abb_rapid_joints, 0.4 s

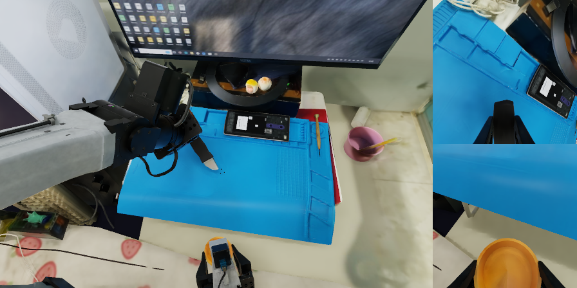R joints 93 121 26 30 59 63, 131 22 -54, 84 26 -47, 28 -96 -3, 63. L joints -25 87 52 -18 -5 -54, 356 100 90, 57 -17 -81, 37 -82 43, 24. Camera 39 -3 542, 53 7 -84, 6 -100 -4
T_ROB_R: MoveAbsJ [92.9,121.1,26.2,30.4,58.7,62.7], vmax, fine, tool0;
T_ROB_R: g_MoveTo 62.6;
T_ROB_L: MoveAbsJ [-24.9,87.3,51.7,-18.4,-5.0,-54.4], vmax, fine, tool0;
T_ROB_L: g_MoveTo 23.8;

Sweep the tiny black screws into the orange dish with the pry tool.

T_ROB_R: g_MoveTo 22.0;
T_ROB_L: MoveAbsJ [-31.5,85.3,44.7,-2.1,-19.6,-74.8], vmax, fine, tool0;
T_ROB_L: g_MoveTo 0.0;
